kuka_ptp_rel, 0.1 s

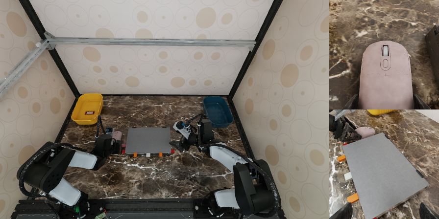R joints 12 78 35 1 -43 -30, 305 -124 136, 40 78 -48, 89 -46 -2, 81. L joints -20 93 21 30 -12 -14, 338 220 22, 76 -6 -65, -3 -100 5, 60. Camera -129 -50 875, 65 -2 -76, -1 -100 2

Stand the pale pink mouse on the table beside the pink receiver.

R: GRIP(82.2)
L: PTP_REL {A1 -0.10, A2 0.01, A3 -0.07, A4 0.09, A5 -0.16, A6 -0.06}
L: GRIP(49.5)
